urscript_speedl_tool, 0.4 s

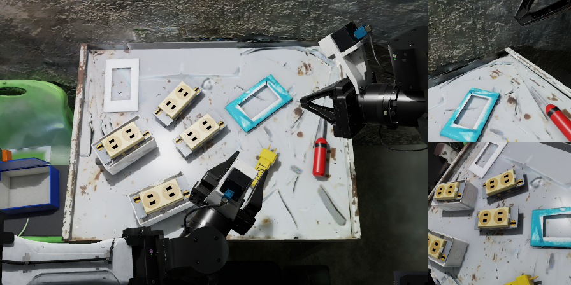R 123 659 281, -77 57 28, 60 51 62, 0. L 30 702 189, 52 20 83, 83 11 -54, 50. Camera 1504, -3 95 31, 100 3 0

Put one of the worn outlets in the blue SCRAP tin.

speedl(in_tool([0.000, 0.001, 0.001, 0.00, 0.00, 0.00]), a=5) # right
rq_move(255) # right
speedl(in_tool([-0.029, -0.083, 0.040, -0.25, -0.93, 0.12]), a=5) # left
rq_move(91) # left
